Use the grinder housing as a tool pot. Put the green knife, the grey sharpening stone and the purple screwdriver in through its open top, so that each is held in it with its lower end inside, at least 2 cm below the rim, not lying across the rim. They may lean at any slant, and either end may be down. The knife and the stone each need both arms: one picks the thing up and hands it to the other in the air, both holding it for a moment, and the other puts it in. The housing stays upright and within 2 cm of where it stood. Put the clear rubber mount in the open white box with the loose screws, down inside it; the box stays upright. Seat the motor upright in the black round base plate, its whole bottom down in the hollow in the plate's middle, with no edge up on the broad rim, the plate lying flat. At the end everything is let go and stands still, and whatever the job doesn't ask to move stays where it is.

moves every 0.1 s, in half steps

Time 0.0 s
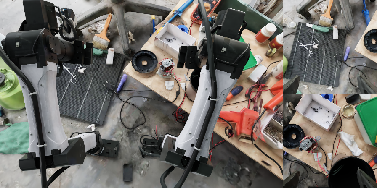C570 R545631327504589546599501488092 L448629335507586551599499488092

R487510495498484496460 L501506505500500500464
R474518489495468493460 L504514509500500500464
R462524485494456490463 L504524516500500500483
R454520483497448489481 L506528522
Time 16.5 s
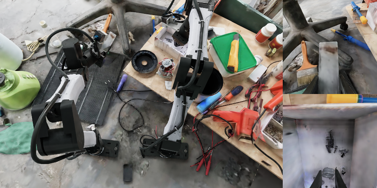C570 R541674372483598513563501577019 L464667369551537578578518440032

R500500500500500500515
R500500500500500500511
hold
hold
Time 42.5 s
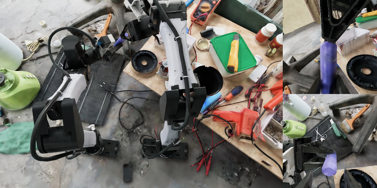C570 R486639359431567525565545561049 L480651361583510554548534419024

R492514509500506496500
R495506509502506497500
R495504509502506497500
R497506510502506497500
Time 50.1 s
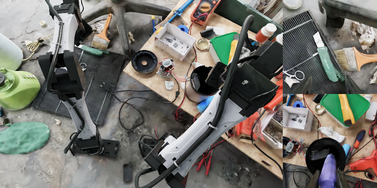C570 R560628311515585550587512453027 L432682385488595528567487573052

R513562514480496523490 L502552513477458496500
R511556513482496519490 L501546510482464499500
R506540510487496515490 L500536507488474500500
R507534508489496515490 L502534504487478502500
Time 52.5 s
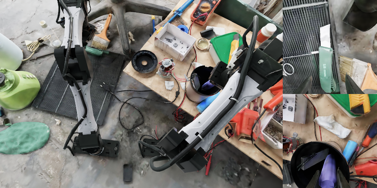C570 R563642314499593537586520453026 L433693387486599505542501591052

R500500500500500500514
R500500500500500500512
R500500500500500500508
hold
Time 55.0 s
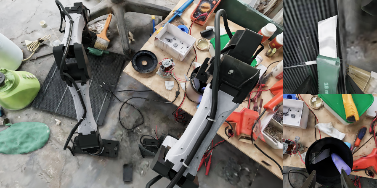C570 R557632314523588542587501450038 L433705384493600501542502590052

R503484499505502496500 L496504500
R502492501 L496504500
L496504500
L496504500
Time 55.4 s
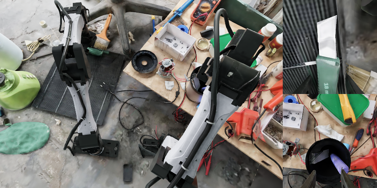C570 R557630314525587543586501449038 L433705384495600502543501590052

L496504500
L496504500
L496504500
R499502502500500500507 L496504500499500502492
R499502502500500500507 L496504500499500502492
L498504499499500502484
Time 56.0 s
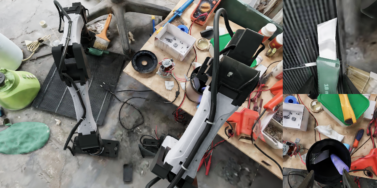C570 R557630314525587544586501450044 L433705384495600502543500590042

L498504499497500501484
L501504498497500501484
L501504498498500499484
L501504498498500499492
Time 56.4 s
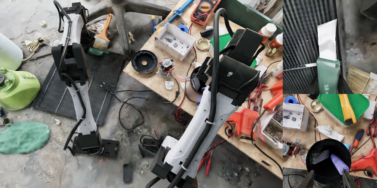C570 R557630314525587544586501450044 L433705385494600502543500590031

L501504498498500499492
R484498507504494505500 L501474498503500499492
R469494514511490509500 L502442501507500500490
R466492515513488510500 L501432503510500499490
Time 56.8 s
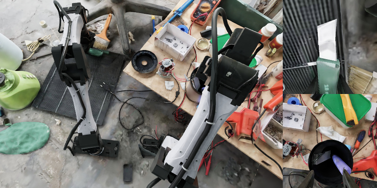C570 R556629315523586546587502451044 L433704383495600500543502590031

R456494516515486511500 L501406510515500490490
R446496517515486513500 L503380515521500480490
R441498519514486515500 L504362521527500474490
R456502512510490515500 L505390519524500479490
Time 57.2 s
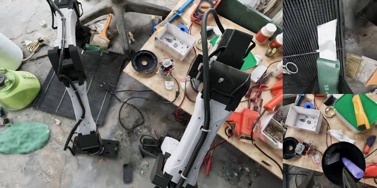C570 R549627318517582555590509458044 L432692383502600503542496591031

R455504511510490515500 L527404506521502475490
R449506512510488515500 L547410486517504471490
R439504513513486517500 L559398474516504465490
R438506511513486517500 L568388463517502463490
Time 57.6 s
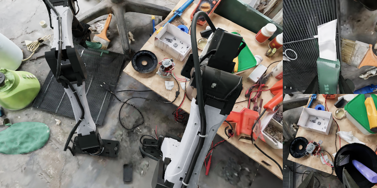C570 R543627320511579560592514464044 L436688381514599504541491591031

R438508508513486517500 L572388459519502463490
R439510506513486517500 L578400453517500463490
R455510502508490514500 L562420469516500472490
R455510502506490513500 L565424468514500471490
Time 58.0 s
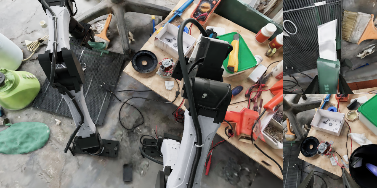C570 R534627322503573568594522472044 L445678373531595506539482590031

R450512506508488514500 L570424462514500469490
R443514506510488515500 L583416453511500465490
R458512501506492513500 L569420468514500471490
R459510499506492513500 L574418469514498471490
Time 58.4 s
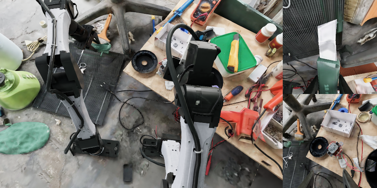C570 R527627323495568573594528480044 L453674367543590506536477590031

R454512503506490513500 L578422462512498468490
R447514504508488514500 L588418452509498464490
R462514501503492511500 L572424463513498470490
R465514501504494509500 L573422462513498470490
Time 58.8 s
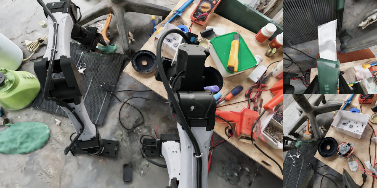C570 R519628324486563576593534488044 L462669362554584507532472590031

R459514504508492509500 L576422456512496468490
R452516502510490510500 L586420448510496462490
R470516499503496506500 L570426460509498468490
R471516502503496506500 L571424458509498468490
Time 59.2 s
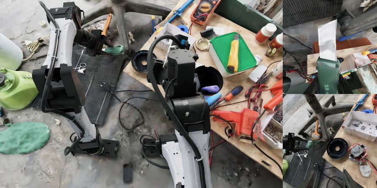C570 R512628325478557579592539497044 L471663356564576509527466590031

R466514506507494508500 L575426451508498466490
R460516505507492508500 L581424443508498463490
R471518502503496506500 L569426452507498467490
R478518506502496504500 L561430459506498469490
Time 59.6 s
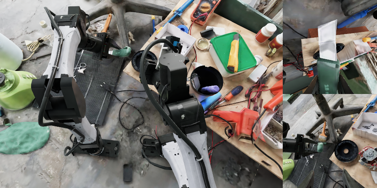C570 R505628326471550581590543505044 L480659350573568511522461589031

R485520510502498504500 L555438460507498472490
R487520511502496504500 L551440460506498473490
R488520509 L546440460505500475490
R489518507499496502500 L541444466504500477490
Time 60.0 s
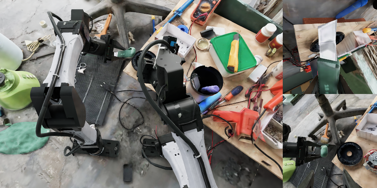C570 R503629328469547583589545507044 L485655347578561513518458589031

R490516506500496500500 L537450468505500480490
R491518504499496502500 L534452469504500481490
R491516504 L532452468503502483490
R489516503499496502500 L530452469505502484490
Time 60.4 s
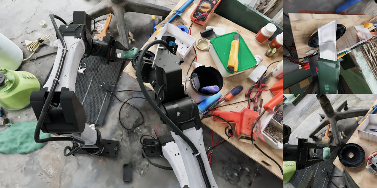C570 R502630329468546583589546508044 L488654345580558513516458589031

R489514503500494500500 L529452470506502482490
R492516502 L525456473506502485490
R496514500 L521458475505502487490
R494514499 L518460478504502489490
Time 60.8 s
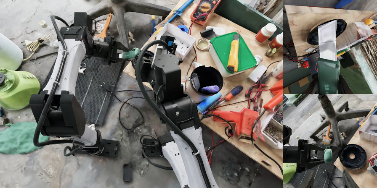C570 R501630329468544584588546510044 L489653344582556514514457589031

R494514499 L517462480506502490490
R495512497 L517462480506502490490
R497510498 L517462480506502490490
R497506498 L515466483505502491490
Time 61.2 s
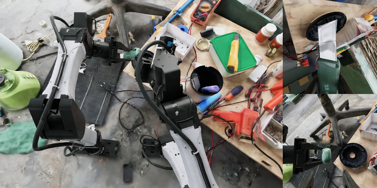C570 R501631329467545583588546510044 L491650343583553515513455588031

R498504499 L508480491503502495490
L504494498
hold
hold
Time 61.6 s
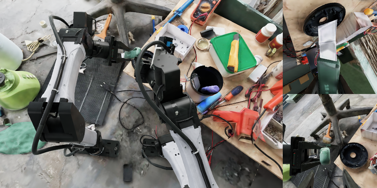C570 R501631329466546582588546511044 L491648342585551515513454588031

hold
R488500514
R478502526
R479502527
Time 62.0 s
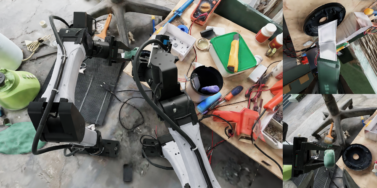C570 R498632331464546581588546514044 L491648342585551514513454588031

R488508528
R497502526502508501500
R498502524502508501500
R500508521499508502500
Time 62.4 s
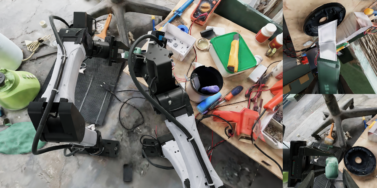C570 R496633335464545581588545514044 L491648342585551514513454588031

R500512521497506501500
R499514518497506501500
R499512518499506502500
R499512518499506502500
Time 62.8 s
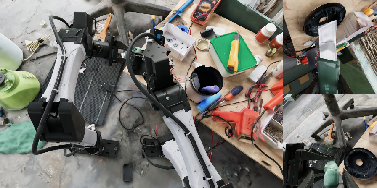C570 R495634338464545582588545514044 L491648342585551514513454588031

R502508513497506501500
R502506508497506501500
R504502505497506501500
R504502505499506502500
R504500505499506502500
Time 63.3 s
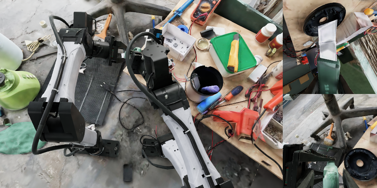C570 R494635338464546581588546513044 L491648342585551514513454588031

R504502505499506502500
R502502504
hold
R502500501500502500492
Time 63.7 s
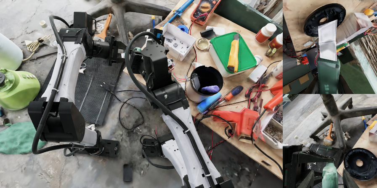C570 R495635339466546582588546511042 L491648342584552514513455588031

R502500501500502500492
R500500500500500500484
R500500500500500500484
R500500500500500500484
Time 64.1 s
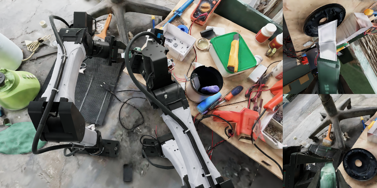C570 R495635339467546582588546510023 L491648342584552514513454588031

R498498499500498500485
R497500498500498500485
R497498498500498500492
R498498499500498500492
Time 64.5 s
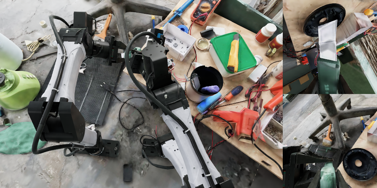C570 R495635339467546582588546510023 L491648342584552514513454588031

R498498499500498500492
hold
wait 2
L500500500500500500516
L500500500500500500516
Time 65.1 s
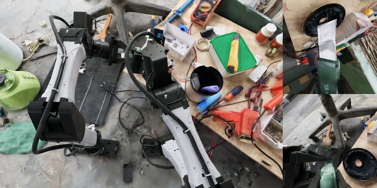C570 R495636339467546582588546510023 L491648342584552515513454588040

L500500500500500500511
hold
R502496501
R502496501
R529492489501504498490 L475488495
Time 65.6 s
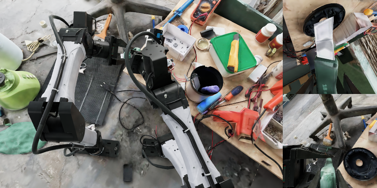C570 R495636339466547581588546510023 L491648342584552514513455589046

R557486478499506497490 L448474490
R555480477 L448472498507500500500
R548450477504506493490 L454478508522506501500
R543432474502510489490 L464484502525510505500
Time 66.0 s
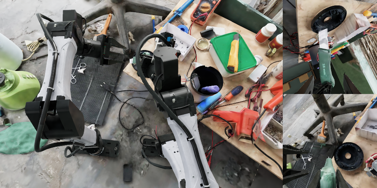C570 R504636334471553580590544504023 L484644340584553513514457589046

R551414476502516485490 L461486500525510508500
R540432491507514488490 L470492504524508507500
R548438493505518487490 L472498505524510510500
R559442486498522483490 L473502503525512512500
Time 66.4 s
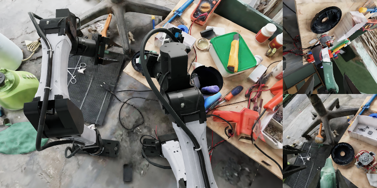C570 R509626329478556580592539498023 L481642339583554514519449584046

R568426482499526481490 L468502503529512517500
R552438491505520484490 L475504504524508514500
R558446487503522483490 L474504501524508514500
R568452479498524483490 L471502497526510515500
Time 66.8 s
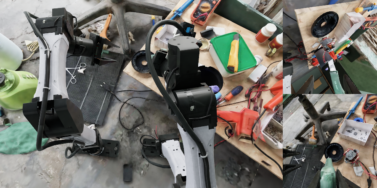C570 R516618326489560580594533488023 L478642340581556515526441577046

R579444476498526480490 L468498495529512517500
R557452485503520483490 L474496497524508514500
R561460482501518482490 L474496497526510515500
R573470473497520482490 L472496496528510516500
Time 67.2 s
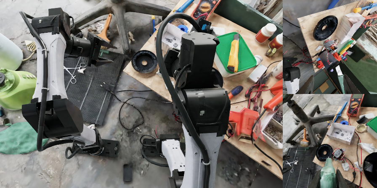C570 R526611321502562578594526477023 L475642339579559517533436569046

R585466469496524479490 L468494495531512518500
R556472479498514483490 L473494494526508515500
R552478477498510483490 L475490492528510516500
R565486471494514483490 L473490491529510517500
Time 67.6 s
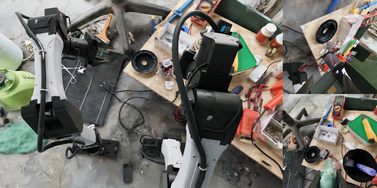C570 R537608316517564575592517465023 L473642339577562519540432561046

R577484464493518480490 L468490491533512519500
R551484476496508484490 L476490490528508516500
R549494480494506487490 L474490489529510517500
R560506480489508487490 L469490489531512518500
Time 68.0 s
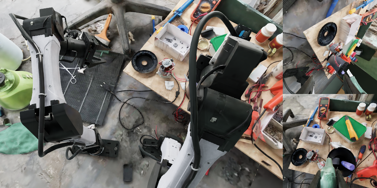C570 R548607311529566570589509455023 L470641339574564522547428550046

R562508481488508489490 L469492489531512518500
R545532498479500500490 L467492490536514521500
R529554514472494512490 L463492488540516523500
R518544517479494513490 L470494487532512521500
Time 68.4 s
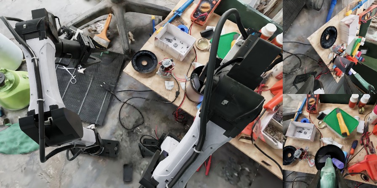C570 R556614311529575560587505451023 L466640338570565528556425536046

R516548521480496514490 L470498487530514520500
R515550518480496514490 L472500488530514520500
R513552514480498514490 L469502489528514519500
R513556514482498515490 L475502488527512518500
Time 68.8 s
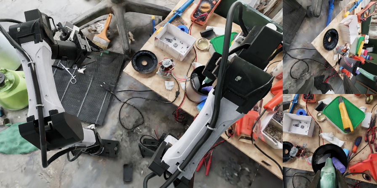C570 R558621315523582552588506452023 L462639338568566532563425522046

R510550510486500513490 L478504490521510515500
R508540507490500510490 L481506489518508513500
R508532507492500507490 L482506492516506512500
R509528508494500506490 L483508493513504510500
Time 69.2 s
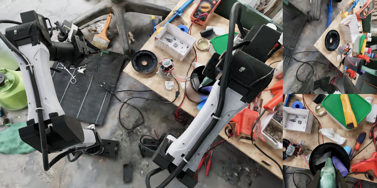C570 R559626316519586547588507452023 L461638337566567534567427514046

R509526508494500506490 L484506491513504510500
R509526505494500506490 L484508491511504509500
R509526505494500506490 L484506491510504510500
R508524507494500506490 L486506492509502508500
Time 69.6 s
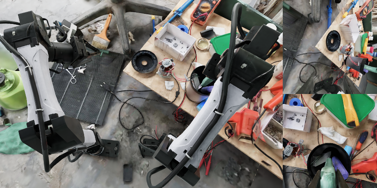C570 R560629316516588545587508452023 L460638337565567536569428509046

R508518507 L488506493508502507500
R507514504 L491506492506500506500
R503510502 L491508492504500505500
R504510500 L491508492504498505500
